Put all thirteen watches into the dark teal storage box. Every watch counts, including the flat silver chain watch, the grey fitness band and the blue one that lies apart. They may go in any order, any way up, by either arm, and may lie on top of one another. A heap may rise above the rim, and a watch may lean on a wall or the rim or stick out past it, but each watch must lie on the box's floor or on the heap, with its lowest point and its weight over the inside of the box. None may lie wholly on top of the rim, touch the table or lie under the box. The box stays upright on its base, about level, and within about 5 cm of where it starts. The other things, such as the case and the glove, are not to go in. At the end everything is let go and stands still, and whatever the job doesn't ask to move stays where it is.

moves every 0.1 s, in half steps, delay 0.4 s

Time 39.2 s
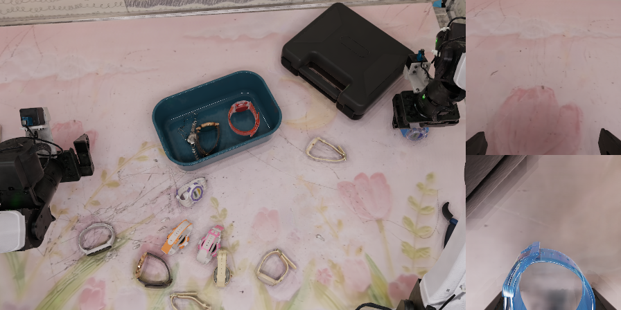C566 R591699359500599515600498509060 L415687345494551586600498508089

R485416475490500501500
R475378484494500502500
R468374506506500498500
R465384520514500497500
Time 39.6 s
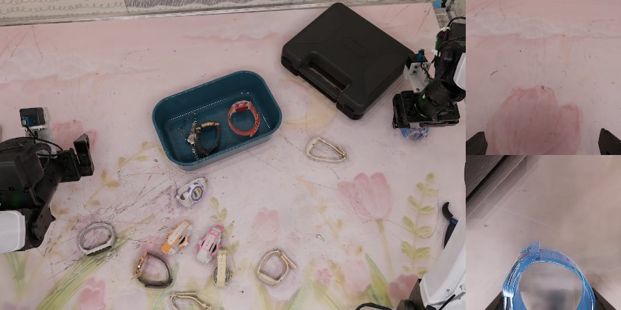C566 R591699358500599515600499509060 L415687345494551586600498508089

R475420511512500499500
R490450501506502498500
R502462496
R504462498
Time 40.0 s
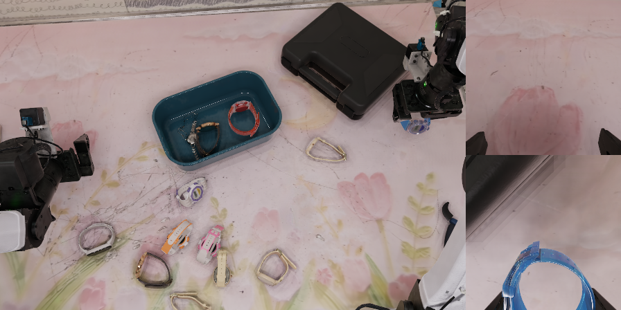C566 R587688358500599512600499510060 L415687345494551586600498508089

R504462500506500498500
R504462502506500498500
R504464502508500498500
R504470504506500498500
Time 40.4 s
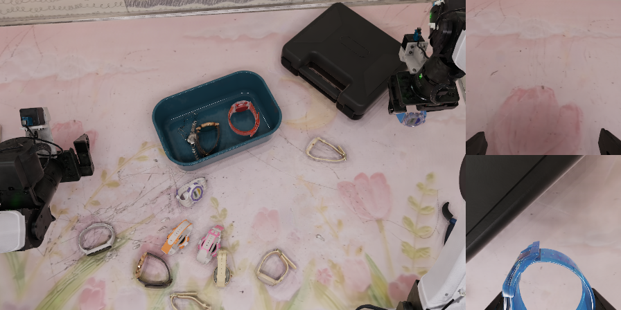C566 R584684359500599513600499509060 L415687345494551586600498508089

R504484502
hold
R502506498
R500508498
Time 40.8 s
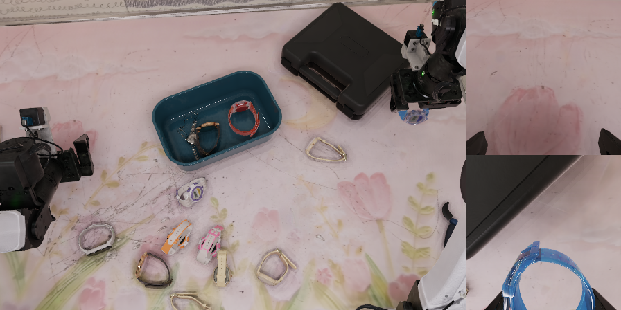C566 R584682359500599514600498509060 L415687345494551586600498508089

R500508498
R500508500
R500508500
R500508500
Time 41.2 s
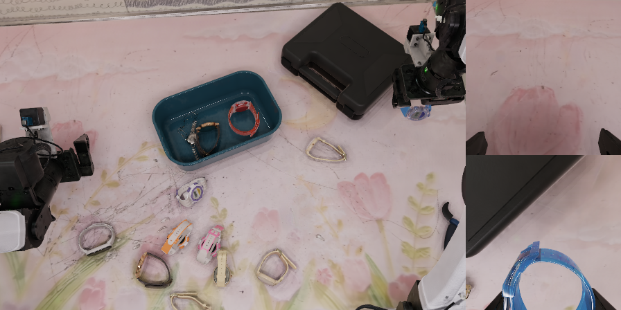C566 R585679359501599516600498509060 L415687345494551586600498508089

R500508500
R500508500
R500506500
R478504499502502504500
R456502499504504506500
R412496497506508508500
R372486496509512511500
R342472498513516513500
R332462502517520513500
R331464504519526517500
R334472502519528517500
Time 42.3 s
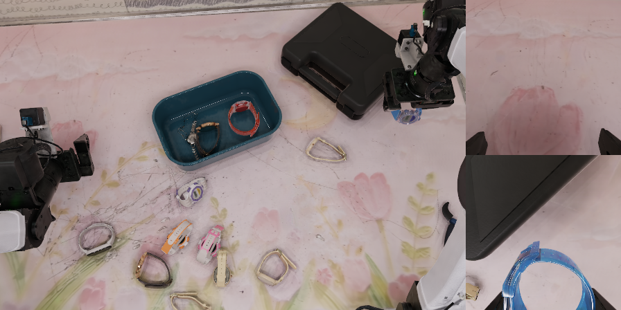C566 R578681358500599515600499508060 L415687345494551586600498508089

R338480500517532519500
R338480502517532519500
R339482506517532519500
R337484514517532519500
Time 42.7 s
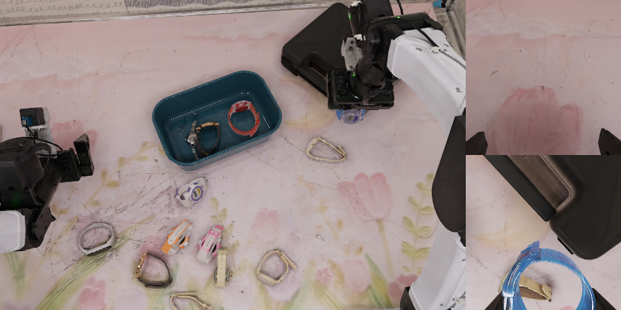C566 R553678358496598519600503506060 L415687345494551586600498508089

R332490520517532519500
R335496518515530519500
R335496516513528517500
R337494516511528517500
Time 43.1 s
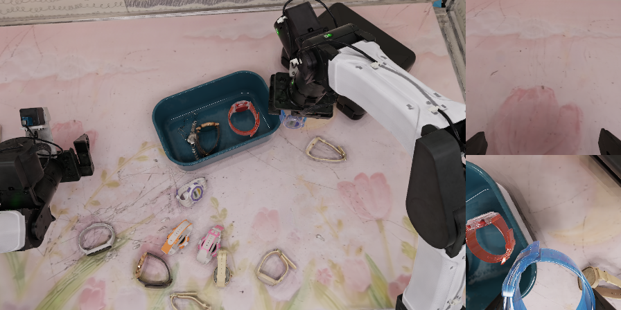C566 R522676355490596526599511497060 L415687345494551586600498508089

R353510515511526513500
R375530508507522508500
R424558503504518504500
R458572505502514500500
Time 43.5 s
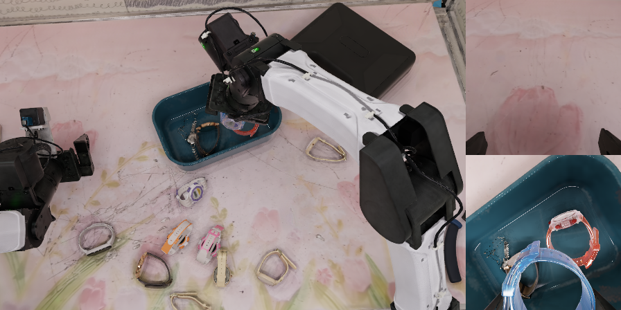C566 R494676356484593533597520490060 L415687345494551586600498508089

R485562509502512500500
R493550514504508500500
R495534512506506500514
R497522510506506500513
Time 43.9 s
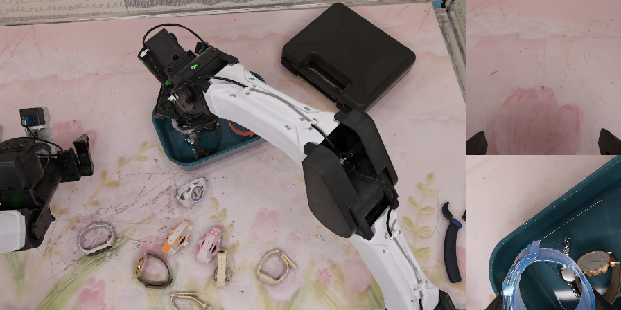C566 R474682356482592536596525484060 L415687345494551586600498508089

R497514510506504500508
R498512508
R500512504
R500514504
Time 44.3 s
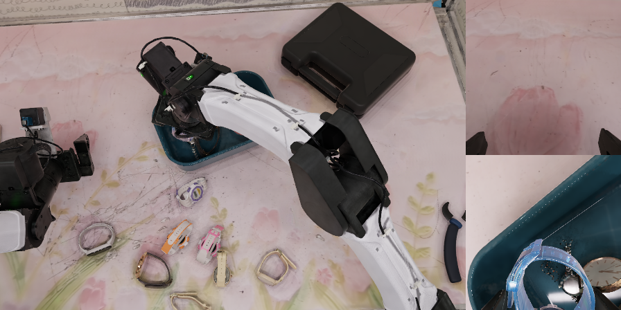C566 R473688356483592536595525482064 L415687345494551586600498508089

R502512502
R502512500
R504512498
R504510496
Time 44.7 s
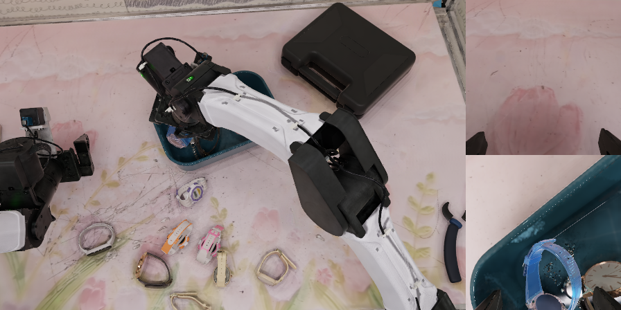C566 R473688357483591538595526481072 L415687345494551586600498508089

R504510496
R504510496
R504510496
R504510496
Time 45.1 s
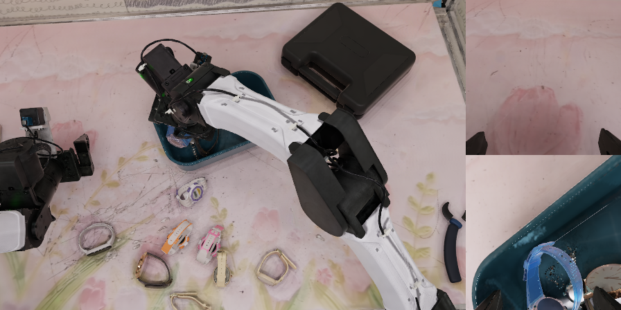C566 R472688358482590540594527481072 L415687345494551586600498508089

R504508496
R504508496
R504508496
R504508496
R504508496
R504508496
R504508496
R502508496
R502506496
R502506498
R502506498
R502506498
R502506498
R502506498
R500506498
R500504496
R500504496
R502504498
R502504498
R500486500500500502500
R498468502504500504500
R496428500507500508500
R496388500511498513500
R515370459508496506500
R529354418504492502500
R532360378502486498495
R519368361504480498495
R515390355504474496491
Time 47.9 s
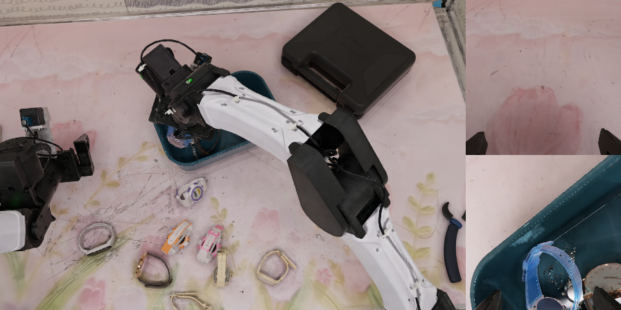C566 R473688357484591539595525481072 L415687345494551586600498508089

R521410357504472494494
R527424361504472494491
R528428363504470498493
R524434365506470502490
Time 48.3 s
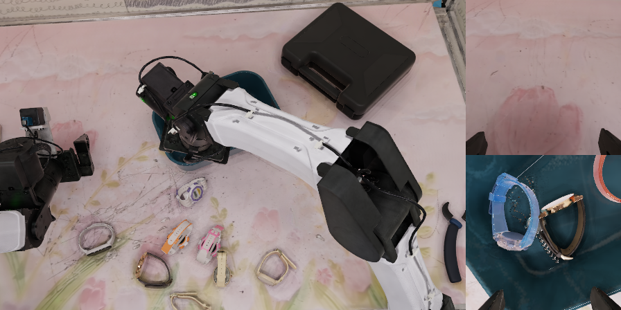C566 R481681335491595529598513487067 L415687345494551586600498508089

R522444365504470504493
R518456377504472506490
R513466389502474508493
R503466420501480512500
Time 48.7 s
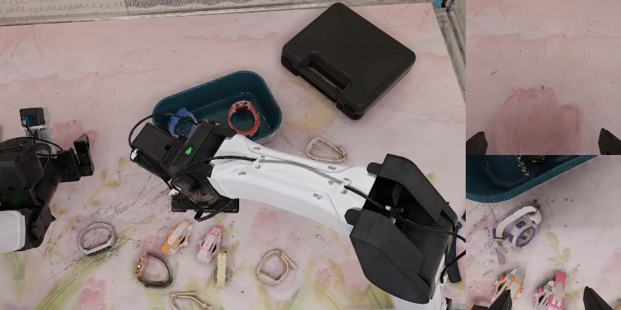C566 R488681309500598520600499504055 L415687345494551586600498508089

R493462445499482514500
R480452475501490520500
R474446492503494522500
R474446498505496524500
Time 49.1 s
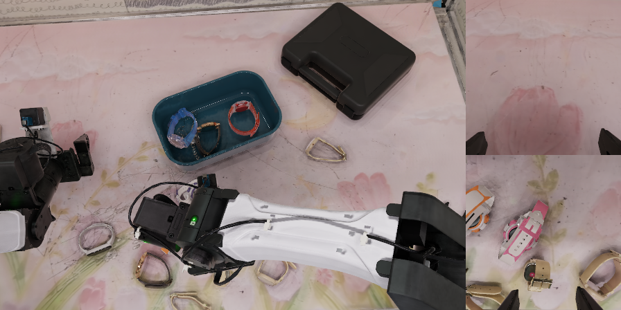C566 R495684286507598516597490521045 L415687345494551586600498508089

R474446500505496524500
R472444500505496524500
R472444500507496524500
R472448502507496522500
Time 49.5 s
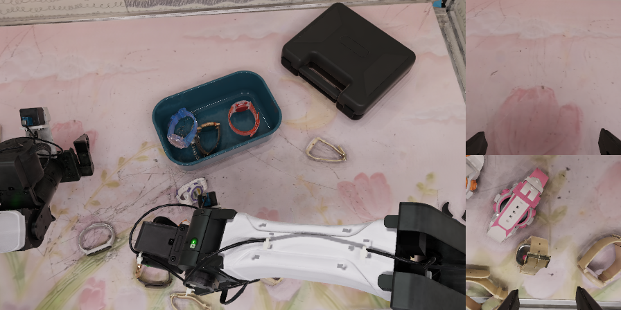C566 R497685281509599514596488526045 L415687345494551586600498508089

R474458502505498518500
R480474505503498512500
R486486505502500508500
R492496504
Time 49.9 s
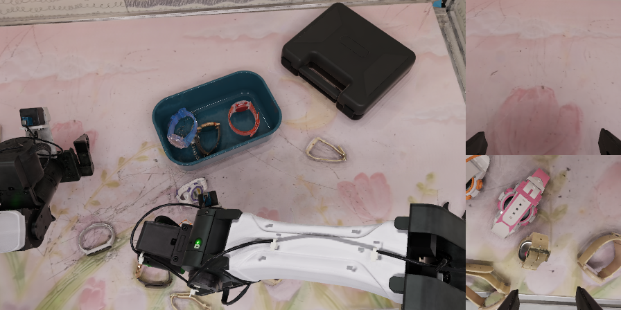C566 R496682281506599515596491526045 L415687345494551586600498508089

R496498502
R496498502
hold
hold
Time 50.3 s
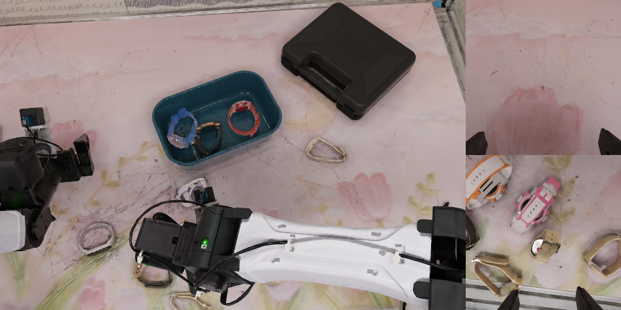C566 R494678281500599516596496527045 L415687345494551586600498508089

hold
R495506514500514502495
R488514529502526506495
R486538531502538506494
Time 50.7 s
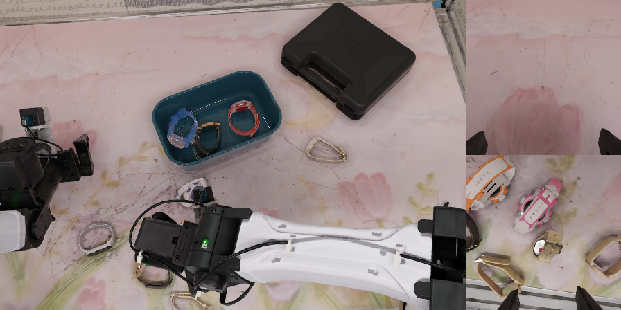C566 R493678281499599516596497527045 L415687345494551586600498508089

R488564531502546506500
R497580520500536498500
R511590513498524492500
R522576507497514488500
R526560506499510486500
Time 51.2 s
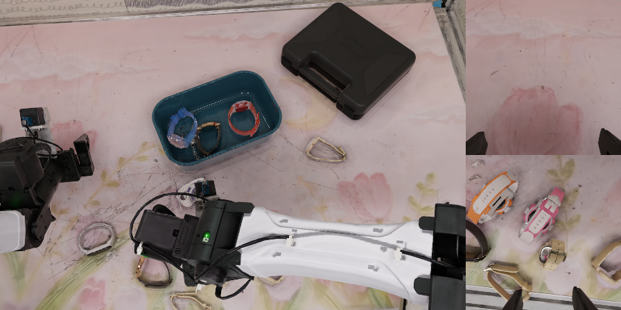C566 R491678284495598517598502518038 L415687345494551586600498508089

R524544503499508488495
R522540501499506488495
R522540499497506488492
R522538497497506488492
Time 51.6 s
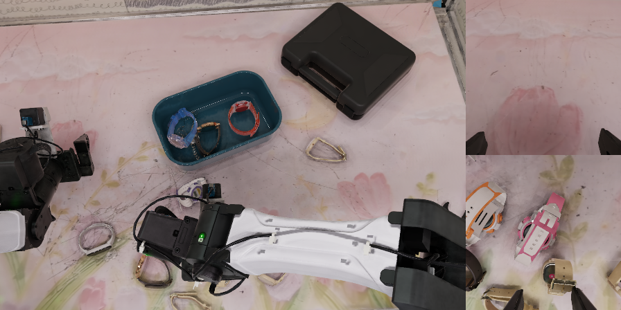C566 R490687286496598517600502508037 L415687345494551586600498508089

R522538497497506488492
R520538495497504488492
R518536495495504490492
R515530491494502492492
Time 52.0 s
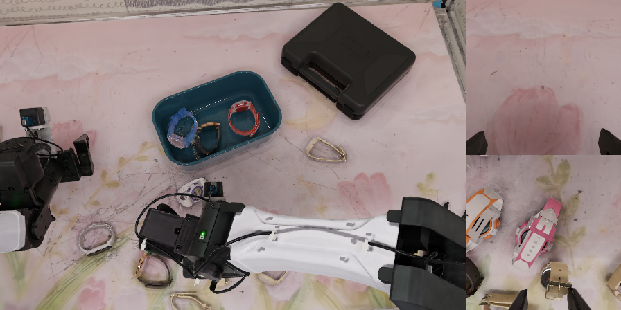C566 R491687287497598518600502507029 L415687345494551586600498508089

R511530489493502492492
R509530485492502494493
R507528484492502494494
R507528482490500493494
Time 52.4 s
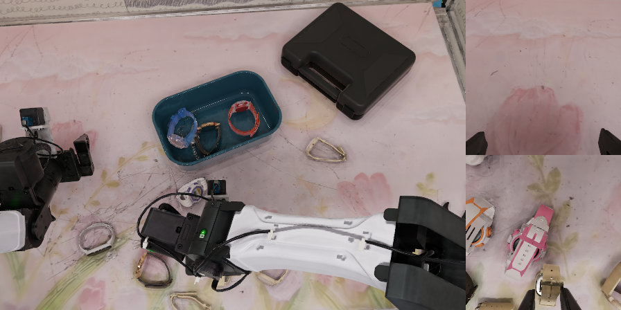C566 R492688288499598520600500505019 L415687345494551586600498508089

R507528480490500493495
R507528480488500495495
R505528478488500495500
R505528476486500495500
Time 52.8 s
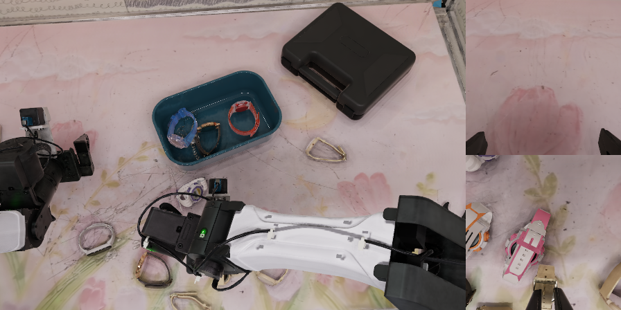C566 R493688289500598522600499504008 L415687345494551586600498508089

R506528474486498495500
R506526474486498495500
R520502469485498489500
R536480464483498481500
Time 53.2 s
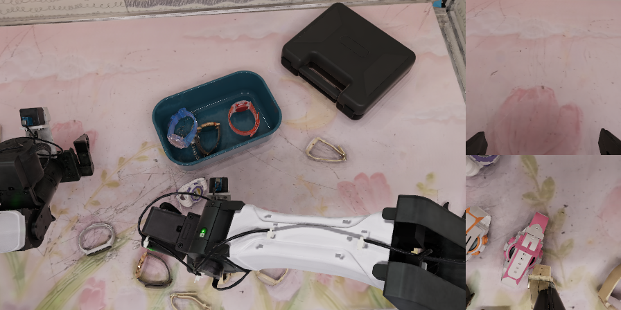C566 R493688290501597523600498504000 L415687345494551586600498508089

R528440476483498483500
R517402491487498487500
R489398523496500500500
R477416543504500506500
R496454536
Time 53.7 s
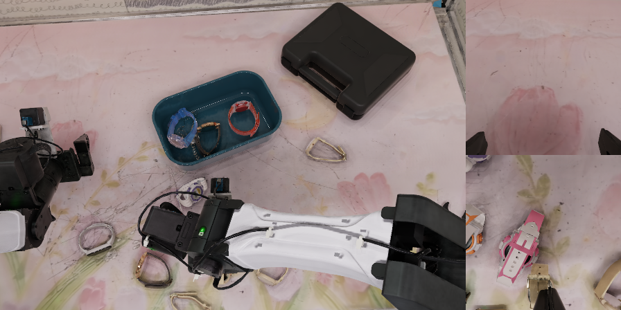C566 R495688288504598519600495504000 L415687345494551586600498508089

R507478520
R511486509502496494500
R510484507502496496500
R507482508502496498500
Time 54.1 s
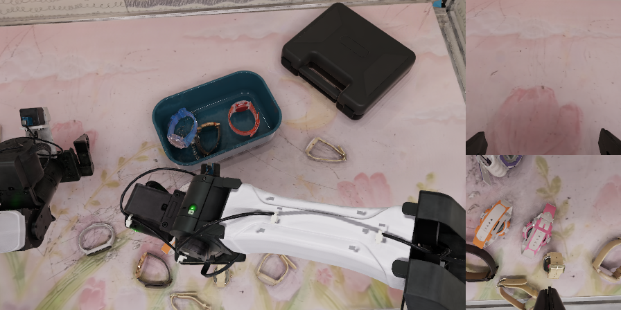C566 R490676289501599515600499503000 L415687345494551586600498508089

R506482508
R504484508
R502488506
R504492506
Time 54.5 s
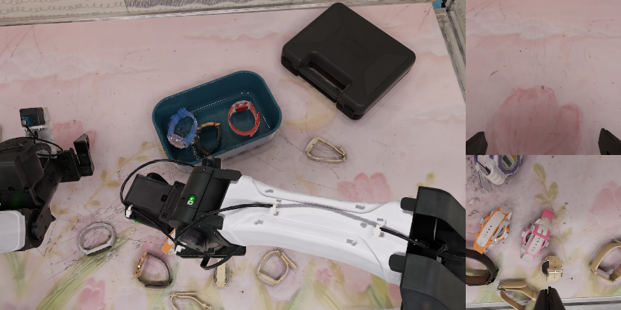C566 R491675291502599515600498503000 L415687345494551586600498508089

R504494506
R502494506
R500494506
R500494504
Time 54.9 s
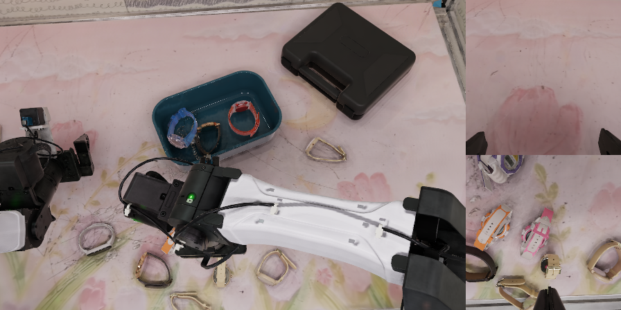C566 R491674291502599515600497505000 L415687345494551586600498508089

R498494502
R500496502
R498496500
hold
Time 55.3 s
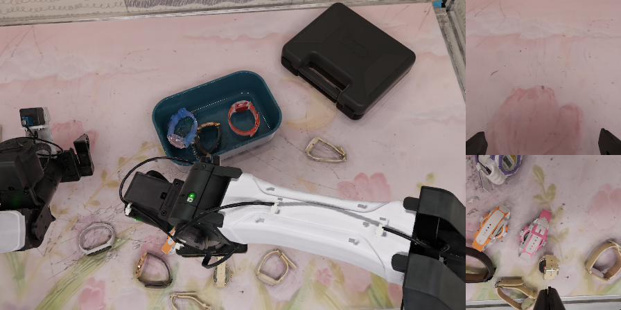C566 R491674292503599515600496505000 L415687345494551586600498508089

hold
hold
hold
hold
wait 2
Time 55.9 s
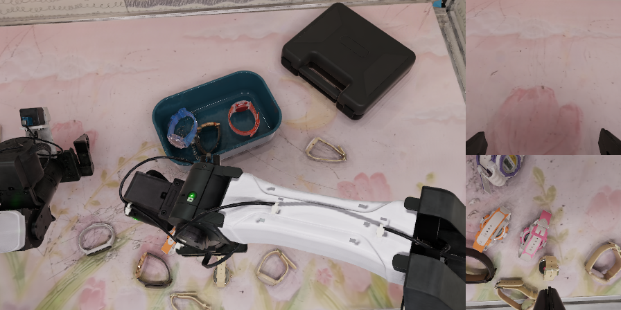C566 R491673292503599516600497505000 L415687345494551586600498508089

R500500500500500500540
R500500500502500500540
R500500500500500500527
hold
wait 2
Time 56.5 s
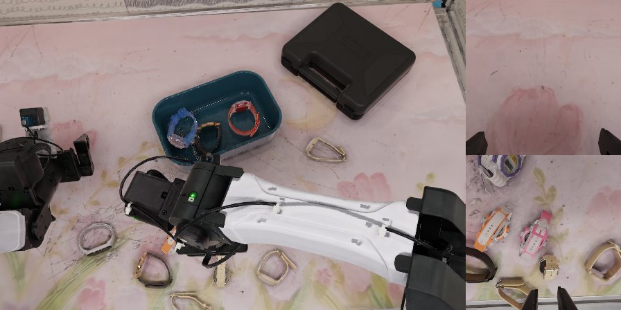C566 R491673292502599516600497505027 L415687345494551586600498508089

hold
hold
R495508490502502502500
R489516477502506506500
